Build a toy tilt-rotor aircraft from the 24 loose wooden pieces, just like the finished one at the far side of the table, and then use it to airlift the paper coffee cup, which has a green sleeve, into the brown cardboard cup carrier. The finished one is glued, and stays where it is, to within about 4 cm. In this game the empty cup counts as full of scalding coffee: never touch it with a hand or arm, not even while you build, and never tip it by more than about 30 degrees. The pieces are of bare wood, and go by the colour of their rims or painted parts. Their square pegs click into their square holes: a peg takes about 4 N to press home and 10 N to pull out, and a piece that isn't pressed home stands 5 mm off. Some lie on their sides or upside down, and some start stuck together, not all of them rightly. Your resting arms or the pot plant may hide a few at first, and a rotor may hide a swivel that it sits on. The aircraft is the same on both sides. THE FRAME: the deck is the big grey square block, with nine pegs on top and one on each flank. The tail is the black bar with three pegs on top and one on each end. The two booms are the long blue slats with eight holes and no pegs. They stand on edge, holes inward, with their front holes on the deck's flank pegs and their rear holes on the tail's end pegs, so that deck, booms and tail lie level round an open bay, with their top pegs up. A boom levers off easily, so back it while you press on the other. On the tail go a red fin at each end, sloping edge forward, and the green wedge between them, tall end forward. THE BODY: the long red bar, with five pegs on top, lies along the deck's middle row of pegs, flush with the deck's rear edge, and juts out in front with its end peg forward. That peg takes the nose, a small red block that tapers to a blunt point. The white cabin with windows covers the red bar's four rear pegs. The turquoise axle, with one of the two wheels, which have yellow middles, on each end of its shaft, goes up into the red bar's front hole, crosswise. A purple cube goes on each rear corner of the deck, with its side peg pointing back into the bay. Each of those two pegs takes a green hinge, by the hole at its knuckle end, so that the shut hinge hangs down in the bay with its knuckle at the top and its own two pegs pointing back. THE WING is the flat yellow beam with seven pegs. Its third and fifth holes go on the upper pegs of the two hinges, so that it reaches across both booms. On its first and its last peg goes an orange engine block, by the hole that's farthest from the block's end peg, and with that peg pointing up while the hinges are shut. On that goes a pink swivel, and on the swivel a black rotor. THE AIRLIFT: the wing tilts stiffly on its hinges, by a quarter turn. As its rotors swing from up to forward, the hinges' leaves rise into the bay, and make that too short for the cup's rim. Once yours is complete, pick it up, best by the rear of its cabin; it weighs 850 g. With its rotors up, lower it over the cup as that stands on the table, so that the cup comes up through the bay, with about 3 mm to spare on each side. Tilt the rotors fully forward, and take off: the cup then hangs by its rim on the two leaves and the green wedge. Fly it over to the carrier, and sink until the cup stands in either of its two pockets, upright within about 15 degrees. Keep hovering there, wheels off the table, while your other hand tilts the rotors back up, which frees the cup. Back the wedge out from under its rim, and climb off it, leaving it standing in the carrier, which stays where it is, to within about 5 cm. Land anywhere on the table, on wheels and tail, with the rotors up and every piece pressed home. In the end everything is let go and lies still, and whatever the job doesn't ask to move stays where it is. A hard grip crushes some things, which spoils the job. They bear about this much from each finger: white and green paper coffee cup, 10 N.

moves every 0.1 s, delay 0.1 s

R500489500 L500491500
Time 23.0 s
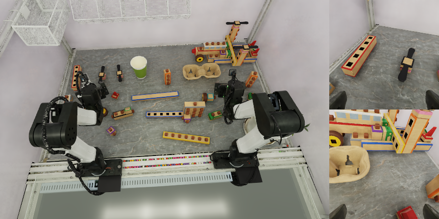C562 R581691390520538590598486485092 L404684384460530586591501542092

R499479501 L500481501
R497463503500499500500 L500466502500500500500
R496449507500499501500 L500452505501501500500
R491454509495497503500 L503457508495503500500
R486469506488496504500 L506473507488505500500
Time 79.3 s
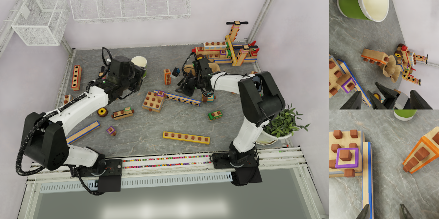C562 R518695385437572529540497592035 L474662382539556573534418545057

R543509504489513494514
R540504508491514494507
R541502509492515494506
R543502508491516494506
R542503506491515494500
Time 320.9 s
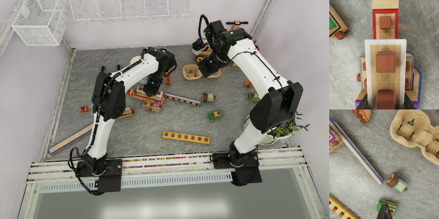C562 R542659378482595524583501556000 L479690373475597505530503595031

L499502500
L499502500
L499502500
L499502500
L498503500
L499503500
L499504500
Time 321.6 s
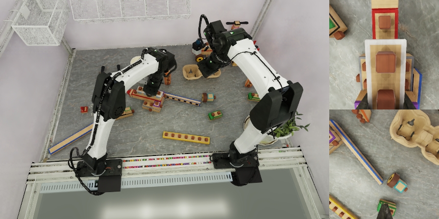C562 R542659378482595524583501556000 L479690373475597505530502595031

L499505499
L499505499
L500505500
hold
hold
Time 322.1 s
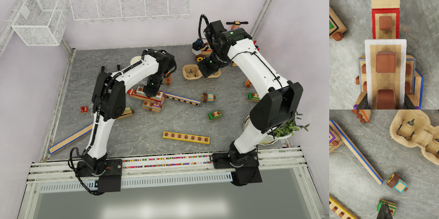C562 R542659378482595524583501556000 L478692373474597505530503595031

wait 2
L500502500
L500504500
L500509500
L500514500
L499519498498500502490
L497525496496500503490
L497531494493500504490
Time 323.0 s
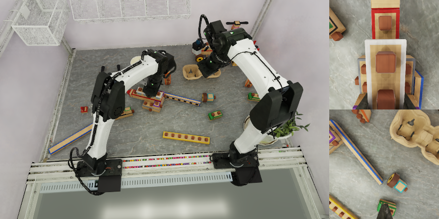C562 R542659378482595524583501556000 L478692373475597506530502595031

L496536491491500505490
L496541490490500505490
L497544489489500505490
L497547488489499505490
L497545488489499505490
L496546487488499505490
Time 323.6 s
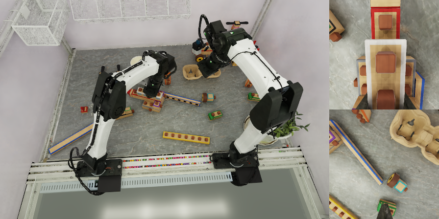C562 R542659378482595524583501556000 L478693373474596506530502595032

L496549486487499505490
L496552485486499505490
L497555484486499505490
L497555484486499505490
L496555484486499505490
L496555484486499505490
L496555484486499505490
L496555484486499505490
L496555484486499505490
L496555484486499505490
L496555484486499505490
L496555484486499505490
L496555484486499505490
L496555484486499505490
L497556484486499505490
L497555484486499505490
L497539490489499503490
L498523495493499501490
L498512498495499500490
L499502500498500499490
L499503499
L499503499
L500504498497500499490
L500504498497500499490
L500504499497500499490
L500504499497500499490
L500504499497500499490
L500504498497500499490
L500504499497500499515
L500504499497500499515
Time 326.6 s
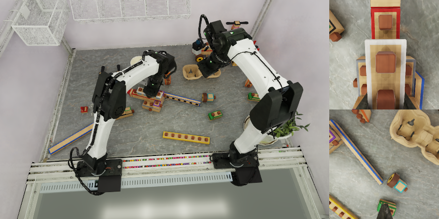C562 R542659378482595524583501556000 L478694373474596505530503595038

L500504499497500499514
hold
L501496500
L501495500
L501495500
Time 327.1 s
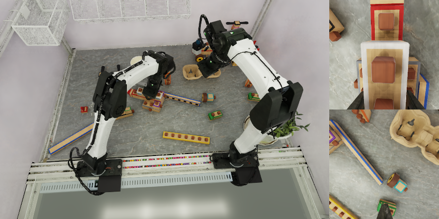C562 R542659378482595524583501556000 L478695373475597502530505595045

L501495500
L501495500
L500496500
L499496500
L498497500
L499497500
L499497501
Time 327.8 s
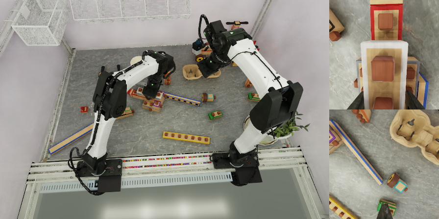C562 R542659378482595524583501556000 L478695373475597502530506595045

L499497501
L499497501
L500497501
L500497501
L500497501
L500498500
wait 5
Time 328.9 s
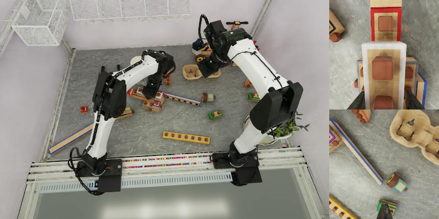C562 R542659378482595524583501556000 L478694374475597503530505595045

hold
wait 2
R512507505500497496523 L503494499
R525514510500493491523 L505486499
R527516511500492490516 L506484499
R532522512499490488528 L510479502501501498500
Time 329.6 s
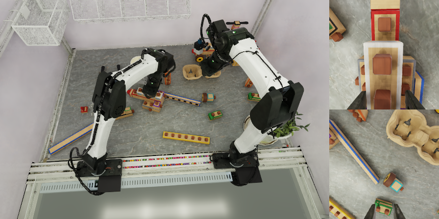C562 R548660381485596525581497559029 L479689375476597505530502595045

R534528512497487486527 L512478502502501498500
R535529511496487486514 L513478504502501497500
R538530510495486485506 L505479510503504496500
R540529508495485485506 L494482514502508495500
R537528506495485486500 L489485515502510495500
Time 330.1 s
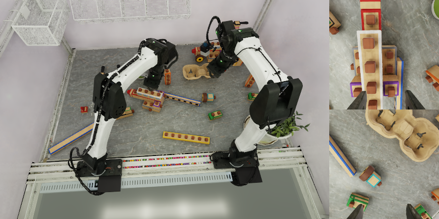C562 R559666385495597523572488568054 L482680377481598511533496594045

R539529504494485486500 L486480518504512494500
R541529503492484486500 L485478520505513492500
R538528501492485487500 L489483517505514493500
R540529499491484487500 L497493513503511494500
R541529496490483487500 L504500508501508496500
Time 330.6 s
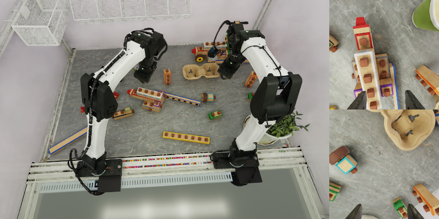C562 R574673388505598519559482578054 L474671382487597519544489589045

R538527495489484488500 L508505506500505497500
R539528492488484488500 L508506505500503497500
R540529490487483489500 L507506505500502497500
R536527489487485490500 L507506505500502497500
R538527486486484491500 L506506504500502497500
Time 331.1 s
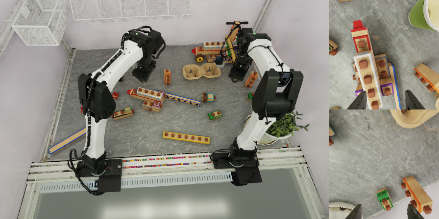C562 R590680387515598512542483589054 L475671383490598520547487587045

R539528484484483491500 L504506503
R535527483485485492500 L502505502
R533527482485485493500 L500503502
R529526481485486494500 L499503501
R526524482485487495500 L498503501
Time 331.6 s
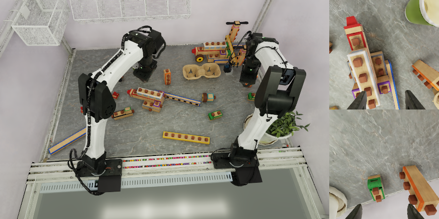C562 R602686385521598505529489595054 L476672384492598520548486587045

R523523483486489496500 L498503500
R516520484488491497500 L499502500
R511520485490493498500 L499502500
R508521486491495498500
R506522487491496498500
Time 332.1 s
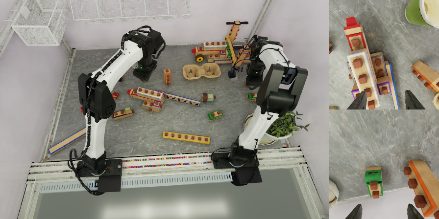C562 R608690383523597502520494598054 L475672384492598520548486587045

R506521488491497498500
R506521488492498499500
R507521487492498499500
R507521486492498499500
R505519487492498499500
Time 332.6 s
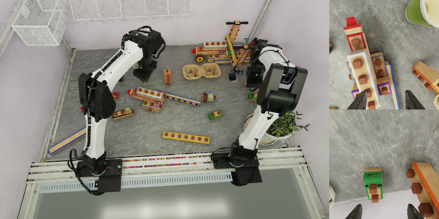C562 R610693383524597501518494598054 L475672384492598519548487587045

R503516488492498499500
R502514488492499499500
R501513487492499499500
R501513487492499500500
R501513487492499500500
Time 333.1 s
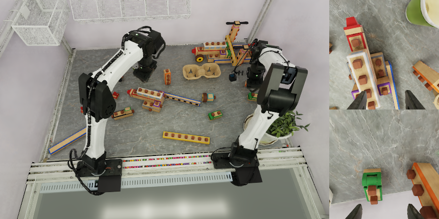C562 R610694382525597501518495598054 L475672384492598519548487587045

R501511489493499500500
R501507492495500500500
R501502495
R500500496
R499500497
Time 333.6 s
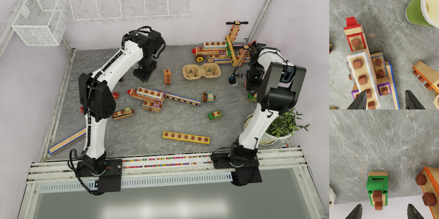C562 R611697380525597496517500599054 L475672384492598519548487587045

hold
hold
hold
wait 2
R500503496500499499500
R500506492500498498500
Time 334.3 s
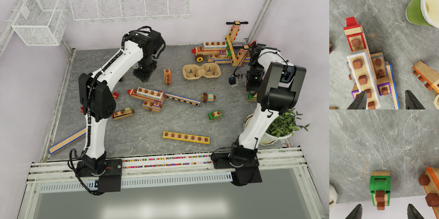C562 R610697379525597494517501599054 L475672384492598519548487587045

R501506494
R503500501503498498500
R506498508505499497500
R507500508505499498500
R507505506505500498500
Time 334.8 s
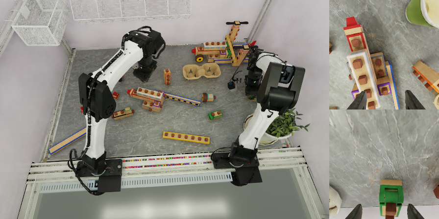C562 R610702376525596492516504599054 L475672384492598519548487587045

R507508505504500498500
R506507506504500499500
R506506507503499499500
R505507507503499499500
R504510505
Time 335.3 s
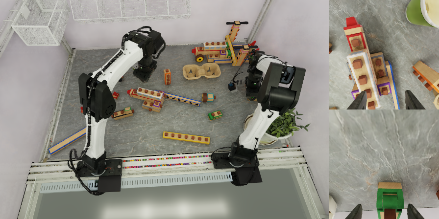C562 R612705376526596494516502599054 L475672384492598519548487587045

R504511503
R504510504
R505508505
R504506505
R503504505
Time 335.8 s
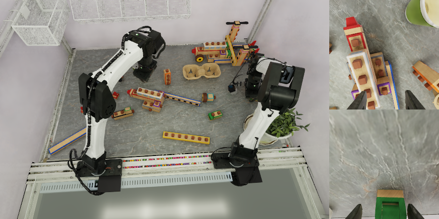C562 R613708376526596494516502599054 L475672384492598519548487587045

R502502504
R502502504
R502502503
R502501503
R501501502
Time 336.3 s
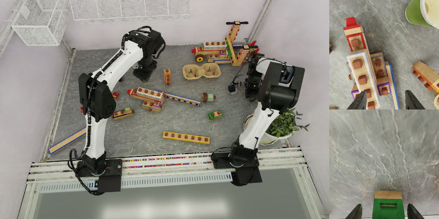C562 R613708377526596495515501599054 L475672384491598519548487587045

R501501502
hold
hold
hold
hold
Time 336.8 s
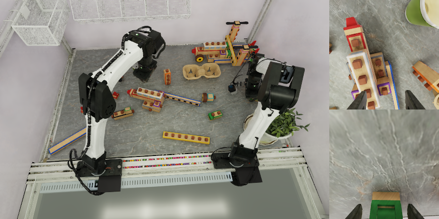C562 R613708377526596495515501599054 L475672384491598519548487587045

R500499500500500500460
R500499500500501500460
R500499500500501500465
R500499500500500500470
R500499500500500500470
